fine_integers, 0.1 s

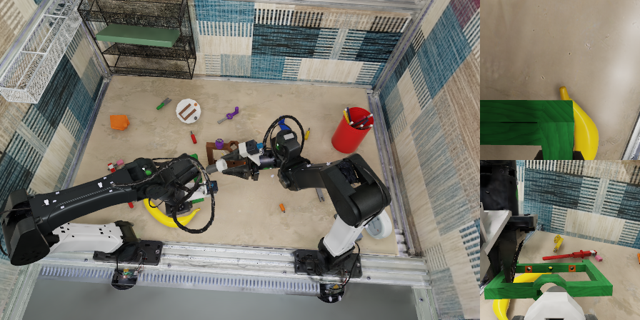R 225 20 191, -19 98 -3, 98 19 11, 36. L 130 128 122, 16 -23 -96, -96 -24 -10, 14. Camera -184 -28 946, 49 1 -87, 6 -100 2
22513,2028,19108,-10208,-13865,-11356,3595,12987,12755,12180,23789,-18785,4114,1389

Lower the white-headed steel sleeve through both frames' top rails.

22233,2108,19152,-10248,-14092,-11061,0,13153,12313,12567,23585,-18793,4434,0
